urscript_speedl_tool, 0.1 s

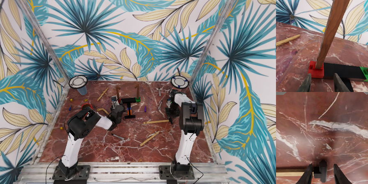R 271 892 471, 3 100 -8, 99 -2 11, 39. L -134 842 572, -5 26 96, 97 -22 11, 38. Camera 911, 2 78 63, 100 -2 0

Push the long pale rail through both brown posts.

speedl(in_tool([0.000, 0.000, 0.000, 0.00, 0.00, 0.00]), a=5) # right
rq_move(148) # right
speedl(in_tool([0.000, 0.000, 0.000, 0.00, 0.00, 0.00]), a=5) # left
rq_move(147) # left
